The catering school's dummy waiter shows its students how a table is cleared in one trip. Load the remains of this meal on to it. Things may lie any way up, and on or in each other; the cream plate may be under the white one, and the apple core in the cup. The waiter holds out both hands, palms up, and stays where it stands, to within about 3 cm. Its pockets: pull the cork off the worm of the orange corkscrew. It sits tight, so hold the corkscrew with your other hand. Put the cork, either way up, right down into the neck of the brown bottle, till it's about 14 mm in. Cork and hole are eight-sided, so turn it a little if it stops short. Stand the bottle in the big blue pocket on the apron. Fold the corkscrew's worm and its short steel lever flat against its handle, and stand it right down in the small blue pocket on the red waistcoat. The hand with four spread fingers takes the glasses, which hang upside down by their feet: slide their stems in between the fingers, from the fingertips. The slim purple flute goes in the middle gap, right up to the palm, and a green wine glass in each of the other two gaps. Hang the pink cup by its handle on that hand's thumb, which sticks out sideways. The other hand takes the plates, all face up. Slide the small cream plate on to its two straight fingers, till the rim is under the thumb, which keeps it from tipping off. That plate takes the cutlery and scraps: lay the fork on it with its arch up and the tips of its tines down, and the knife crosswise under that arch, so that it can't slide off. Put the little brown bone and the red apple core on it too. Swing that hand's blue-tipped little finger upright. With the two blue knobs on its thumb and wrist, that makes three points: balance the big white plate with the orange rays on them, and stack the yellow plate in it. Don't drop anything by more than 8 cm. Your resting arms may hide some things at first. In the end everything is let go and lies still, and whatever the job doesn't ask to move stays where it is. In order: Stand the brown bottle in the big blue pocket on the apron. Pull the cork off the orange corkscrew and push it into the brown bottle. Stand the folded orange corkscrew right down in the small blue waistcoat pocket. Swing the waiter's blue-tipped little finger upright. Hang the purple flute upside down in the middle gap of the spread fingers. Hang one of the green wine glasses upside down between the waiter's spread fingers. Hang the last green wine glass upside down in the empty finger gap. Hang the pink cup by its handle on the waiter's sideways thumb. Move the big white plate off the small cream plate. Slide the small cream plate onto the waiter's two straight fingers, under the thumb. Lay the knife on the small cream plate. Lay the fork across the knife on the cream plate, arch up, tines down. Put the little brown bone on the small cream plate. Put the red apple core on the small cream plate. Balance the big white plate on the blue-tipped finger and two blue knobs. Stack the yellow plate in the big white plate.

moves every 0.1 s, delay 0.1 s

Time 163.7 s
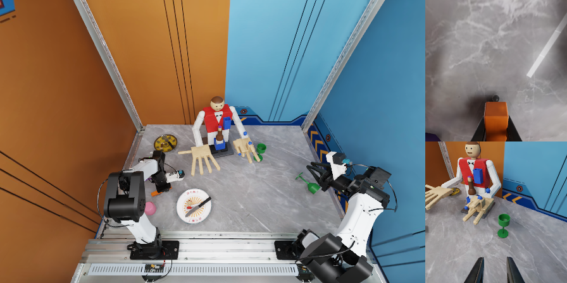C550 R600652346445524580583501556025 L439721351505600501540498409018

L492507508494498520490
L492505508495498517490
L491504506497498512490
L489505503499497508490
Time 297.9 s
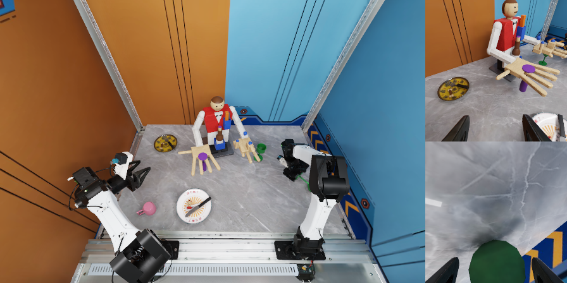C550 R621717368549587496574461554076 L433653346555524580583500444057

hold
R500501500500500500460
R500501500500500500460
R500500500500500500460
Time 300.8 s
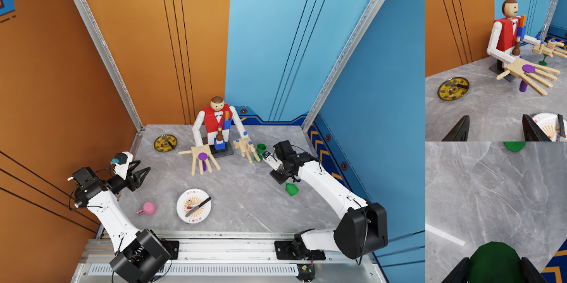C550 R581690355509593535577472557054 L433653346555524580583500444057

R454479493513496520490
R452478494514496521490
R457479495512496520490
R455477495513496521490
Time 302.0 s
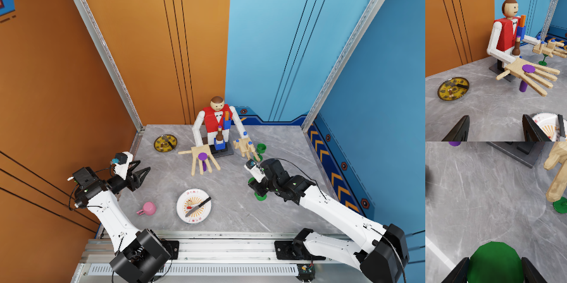C550 R547685345465578552574489566054 L433653346555524580583500444057

R453468500512493524490
R449464501513492525490
R453465502513493524490
R451465502513492524490
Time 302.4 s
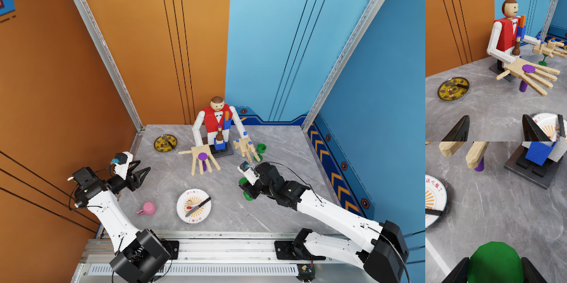C550 R536684344451569554571495571054 L433653346555524580583500444057

R448467503513491525490
R452467503512492523490
R451466503513492523490
R453463503514492524490
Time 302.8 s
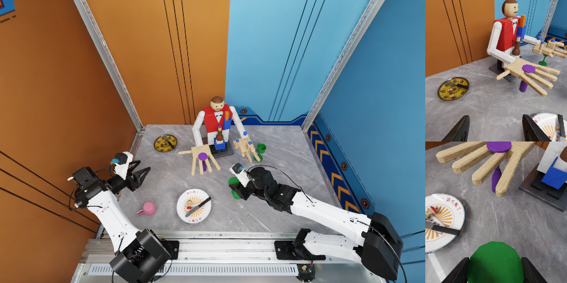C550 R525683344439558554566498575054 L433653346555524580583500444057

R454463502514492523490
R463464502512493520490
R471464507510495518490
R477465511508496515490
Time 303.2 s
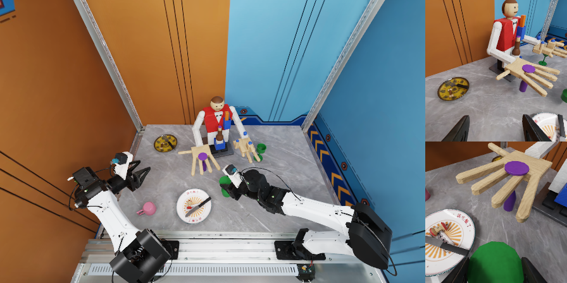C550 R515682345431547555562499579054 L433653346555524580583500444057

R480468512507496513490
R481468510506496512490
R482463512507497512490
R482459512507497513490
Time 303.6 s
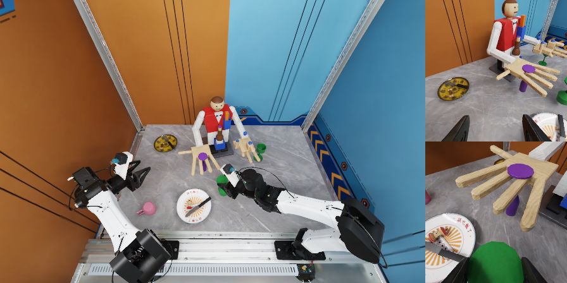C550 R512684347429546553560501580054 L433653346555524580583500444057

R482459512508497512490
R483462512507497512490
R484463510507497511490
R485463507507497511490
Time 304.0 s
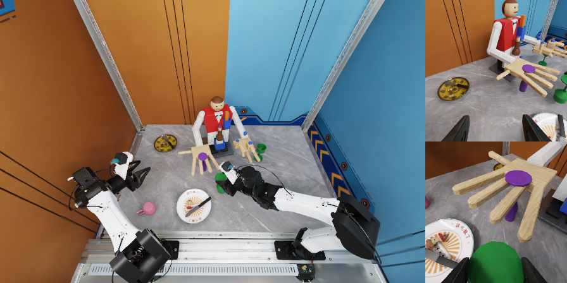C550 R510683349428545554560501580054 L433653346555524580583500444057

R486463505507497511490
R487463504507497511490
R487463504507497510490
R488463504507497510490
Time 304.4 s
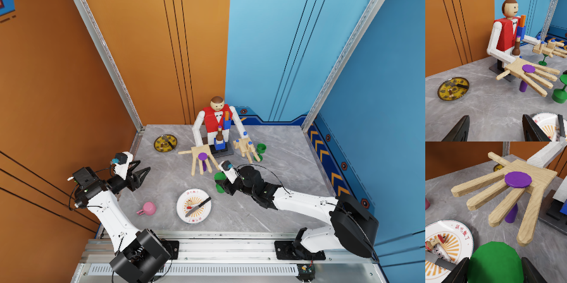C550 R510683350428544553560502580054 L433653346555524580583500444057

R488464504507498510490
R488465504507498510490
R488465504507498510490
R488465504507497510490
R488465503507497510490
R488465503507497510490
R488465504507498510490
R488465504507498510490
R489466504507498510490
R488466503507497510490
R488466503507497509490
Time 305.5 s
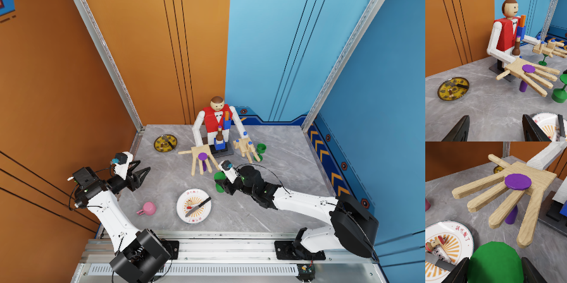C550 R510683350428543554560502580054 L433653346555524580583500444057

R489466503506497509490
R489467503506498509490
R489467503506498509490
R489467503506498509490
R489467503506497509490
R489467503506497509490
R490469503506498509490
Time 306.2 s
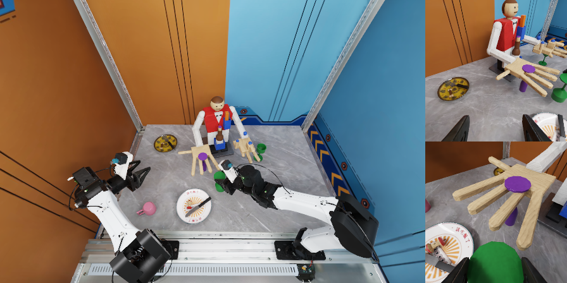C550 R509681350427542554560502580054 L433653346555524580583500444057

R492473502505498508490
R492475502505498507490
R492475502505498507490
R493475502505498507490
R494473502504498507490
R495472501503498506490
R495472502503499506490
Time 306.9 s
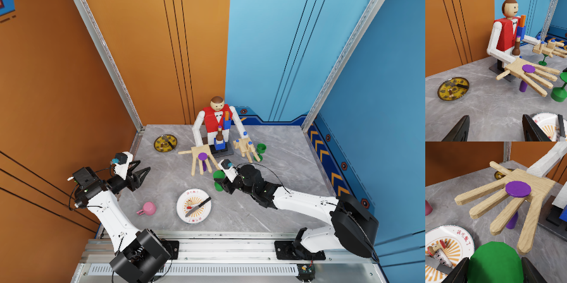C550 R508680351426541554559502580054 L433653346555524580583500444057

R495473501503499506490
R496475501503499506490
R496476500503499506490
R496475501503499506490
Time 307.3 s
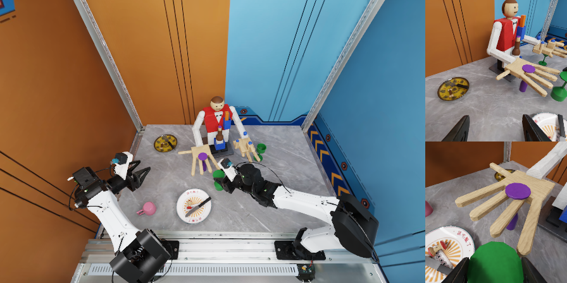C550 R508680351426541553559502580054 L433653346555524580583500444057

R496475501504499506490
R496474501504499506490
R495474501504499507490
R496475501504499507490
R495474501504499507490
R495474501504499507490
R495474501504499507490
R495474501504499507490
R495474501504499507490
R496476501504499506490
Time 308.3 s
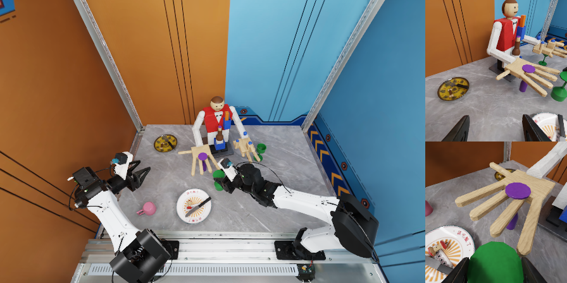C550 R508679351426541553559502580054 L433653346555524580583500444057

R497479500503499505490
R498487500502499504490
R499494500
R499497500
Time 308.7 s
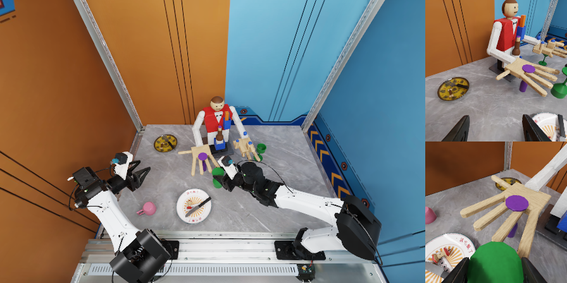C550 R507674351424537554559502581054 L433653346555524580583500444057

R499497500
R499497500
R500498500
R500498501
R500498501
R500498500
hold
R500498500
R498498503
R497498506
R497499507
R496500509
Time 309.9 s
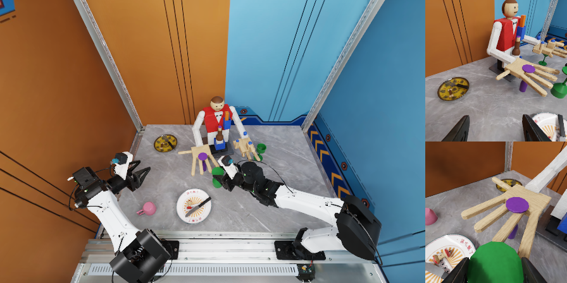C550 R507673351424536554558502581054 L433653346555524580583500444057

R495504510
R495506509
R494506509
R494505509
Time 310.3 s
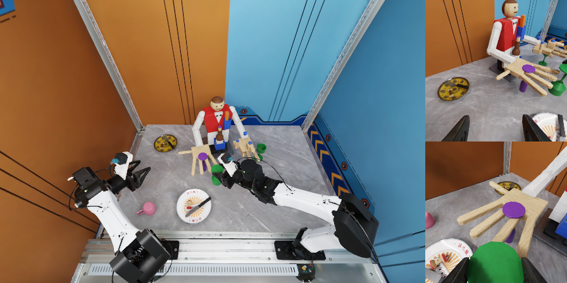C550 R506672354424535554559503581054 L433653346555524580583500444057

R494505508
R495506509
R495506509
R495506509
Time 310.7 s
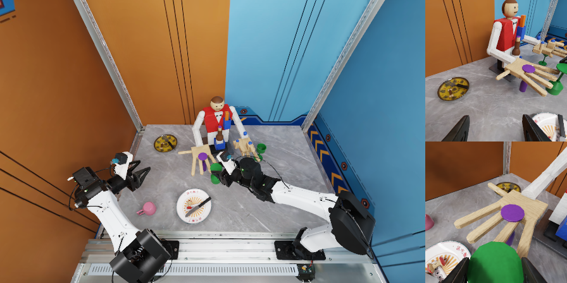C550 R505672356424535554559503581054 L433653346555524580583500444057

R495506509
R494506509
R495506509
R494506509
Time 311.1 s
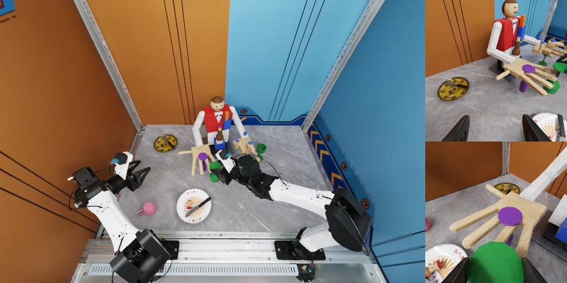C550 R504672358424535554559504581054 L433653346555524580583500444057

R495507509
R495507509
R495507509
R495507510
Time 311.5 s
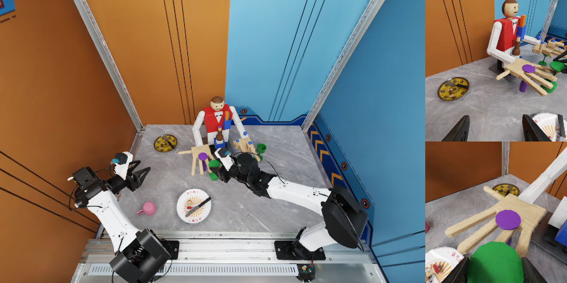C550 R503672361424535554559504581054 L433653346555524580583500444057

R494506509
R495507509
R495508509
R495508508
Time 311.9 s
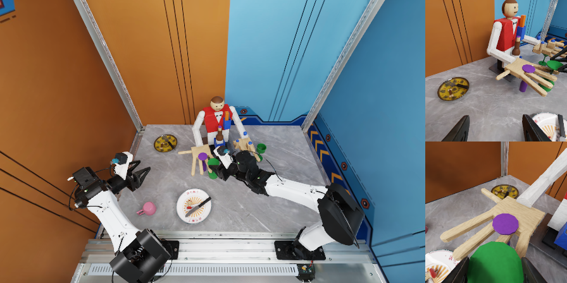C550 R502672363423535554559504581054 L433653346555524580583500444057

R495508509
R494508510
R495508509
R496508507
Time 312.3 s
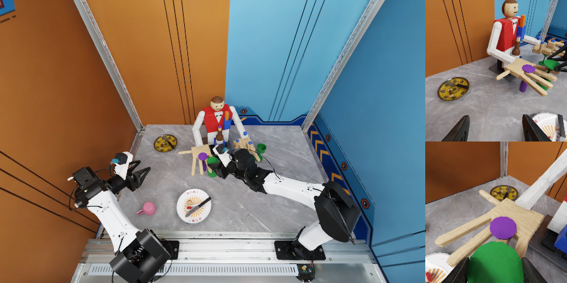C550 R501672365423534554559504581054 L433653346555524580583500444057

R498509504
R498508503
R498508503
R498508503
R498508503
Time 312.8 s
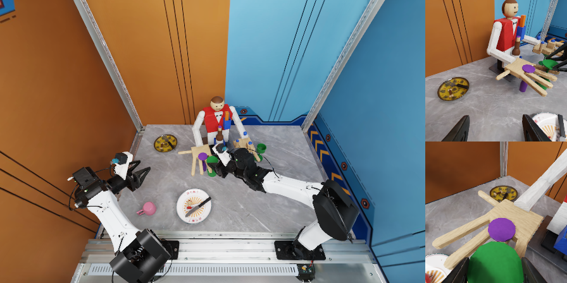C550 R501672366423535554559504581054 L433653346555524580583500444057

R498507502
R499504501
hold
hold
